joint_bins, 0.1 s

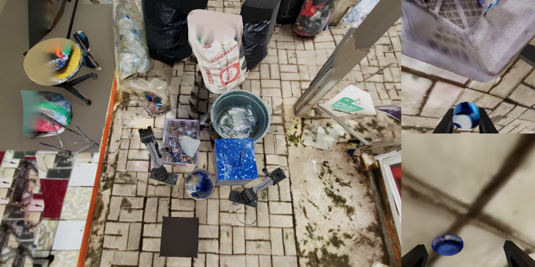R joints -43 199 122 -9 0 -92, 291 -579 -444, 5 -4 -100, 74 -67 7, 91. L joints 36 148 52 -5 -5 81, 173 462 -235, -21 -4 -98, -70 -69 18, 30. Camera -233 -45 1748, 35 9 -93, 26 -97 0

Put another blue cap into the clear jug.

128 128 129 127 128 128 252 120 126 123 130 128 124 68
